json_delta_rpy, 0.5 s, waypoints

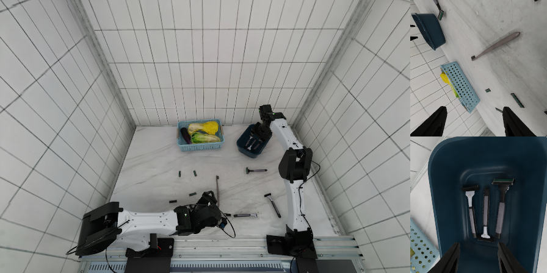R 553 -248 109, 35 6 -94, -61 -75 -27, 45. L 178 53 110, 76 -29 -59, -40 50 -76, 61. Camera -118 61 892, 65 0 -76, 0 -100 -1

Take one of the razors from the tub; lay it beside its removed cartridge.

{"right": {"position": {"x": 5.3, "y": -1.4, "z": -1.3}, "rotation": {"roll": 0.2, "pitch": -1.0, "yaw": 0.0}, "grip": 0.50}, "left": {"position": {"x": 0.2, "y": 0.6, "z": 0.2}, "rotation": {"roll": 0.2, "pitch": 0.2, "yaw": 0.4}}}
